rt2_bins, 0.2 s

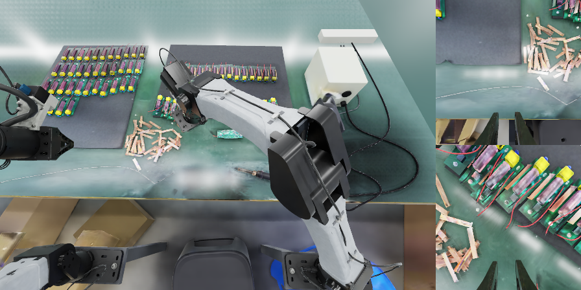R 409 59 54, 30 24 -92, 58 -81 -2, 22. L 265 330 175, 41 0 -91, 0 -100 0, 19. Camera 81 -45 566, 43 2 -90, 2 -100 -1

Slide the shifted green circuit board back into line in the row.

0 136 111 128 129 128 109 192 128 128 128 128 128 128 200
